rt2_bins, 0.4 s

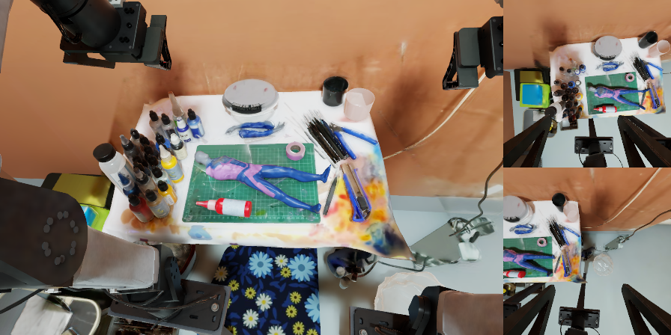R 285 -235 296, 45 4 -89, 9 -100 0, 92. L 273 256 319, 46 0 -89, 1 -100 1, 92. Camera -79 -3 569, 57 17 -81, 17 -98 -9

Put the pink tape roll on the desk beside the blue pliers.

0 138 157 104 123 136 167 13 128 128 128 128 128 128 0
